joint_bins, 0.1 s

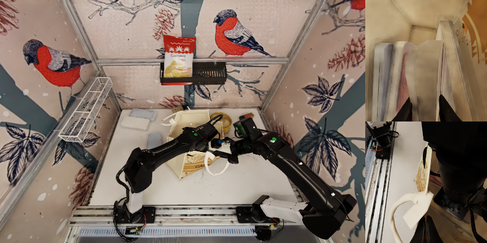R joints 33 69 77 -63 -32 -49, 191 -80 275, 11 70 -71, 99 -3 12, 4. L joints -53 109 96 -52 -12 -10, 304 -39 155, 41 -19 -89, -62 -77 -13, 33. Camera -124 58 887, 64 1 -77, 0 -100 -1

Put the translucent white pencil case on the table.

128 128 128 128 128 128 0 129 128 128 128 128 128 71
